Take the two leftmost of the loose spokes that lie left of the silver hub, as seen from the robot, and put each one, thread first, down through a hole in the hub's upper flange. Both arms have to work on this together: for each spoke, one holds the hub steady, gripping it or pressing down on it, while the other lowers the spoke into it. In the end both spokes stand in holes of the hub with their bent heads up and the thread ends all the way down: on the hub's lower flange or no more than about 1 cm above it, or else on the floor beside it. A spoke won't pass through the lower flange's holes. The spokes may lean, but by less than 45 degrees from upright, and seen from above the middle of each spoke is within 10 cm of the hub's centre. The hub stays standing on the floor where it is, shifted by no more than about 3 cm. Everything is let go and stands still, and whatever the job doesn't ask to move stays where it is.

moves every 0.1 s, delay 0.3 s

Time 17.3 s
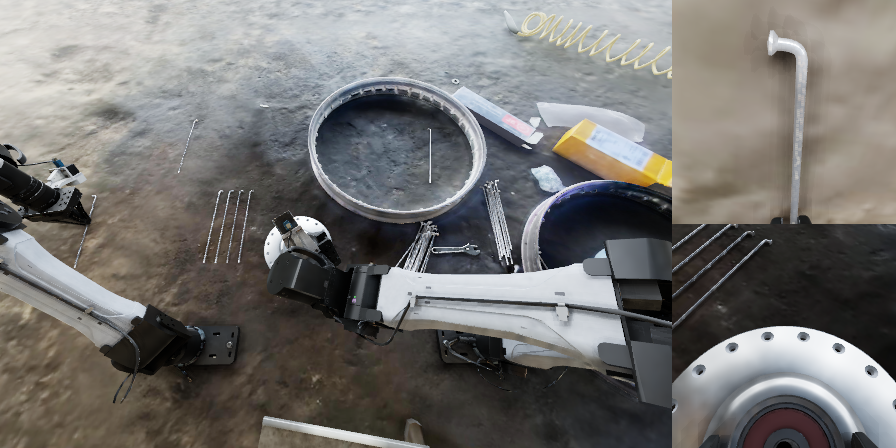C566 R475618289455560566582499557061 L336636312500600492599501515007

R497509501 L504503498
R497509501 L504503498
R497509501 L504503498499500499506
R497509501 L511496492495501498500
R497509501 L519489485492501498500
R497509501 L526485479489500497500
R497509501 L533481471486499496500
R497509501 L538482467481496495500
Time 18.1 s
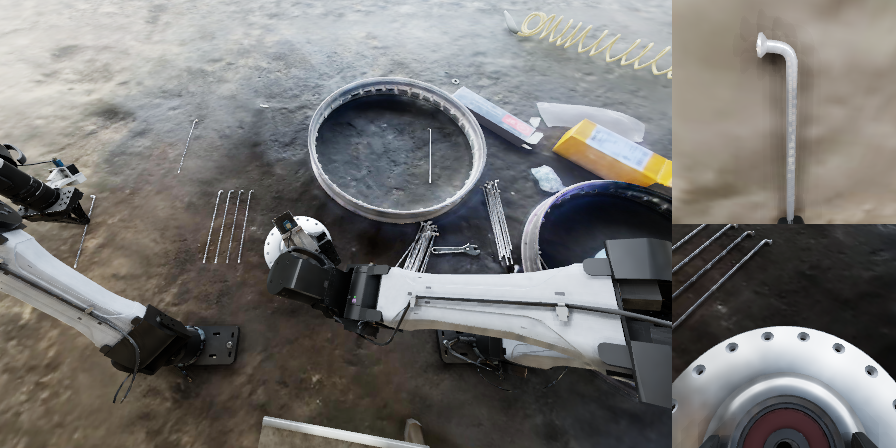C566 R475618289455560566582499557061 L336636312500600492599501515003

R497509501 L542483464478493494500
R497509501 L541485465478491494500
R497509501 L539486465479491494500
R497509501 L535487467480492495500
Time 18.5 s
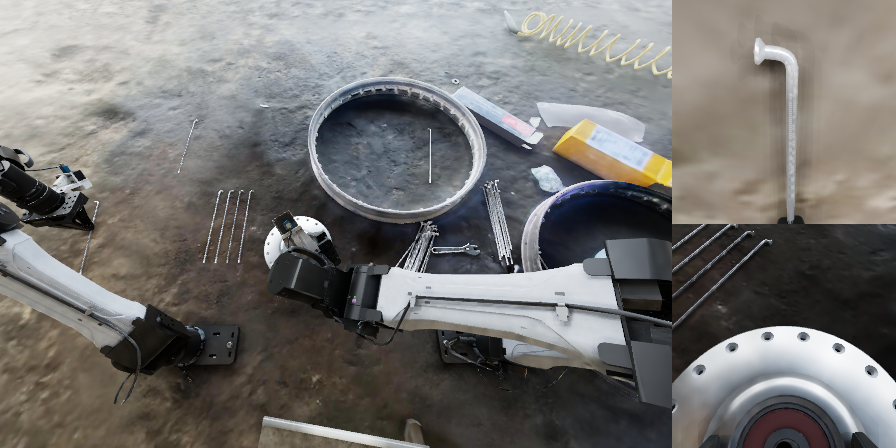C566 R475618289455560566582499557061 L341636307504599484598499518003

R497509501 L528487473484495496500
R497509501 L525488476486496496500
R497509501 L522489478487496497500
R497509501 L521489480488497497500
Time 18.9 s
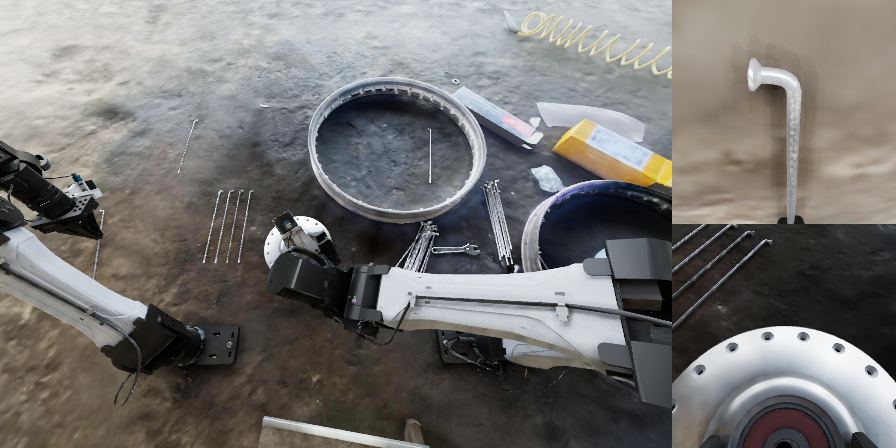C566 R475618289455560566582499557061 L349636301509595471596498526003

R497509501 L500500500500500500500
R497509501 L500500500500500500500
R497509501
R497509501
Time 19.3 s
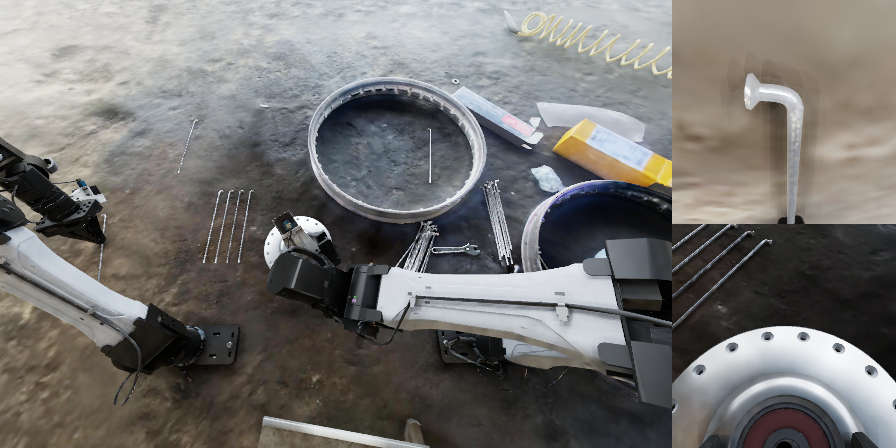C566 R475618289455560566582499557061 L351636298512593466595499530003

R497509501 L502484501502501501490
R497509501 L505468501504501502498
R497509501 L513447501508501503498
R497509501 L521427500511501504498
R497509501 L519430498509501504498
R497509501 L515446497506501503498
R497509501 L512470496
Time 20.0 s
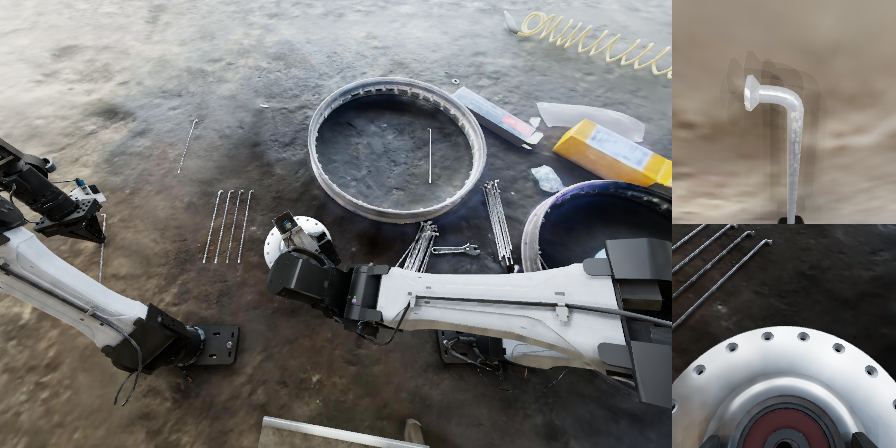C566 R475618289455560566582499557061 L353633299513594469595498531002

R497509501 L509482496
R497509501 L508483497
R497509501 L507483497
R497509501 L507483497
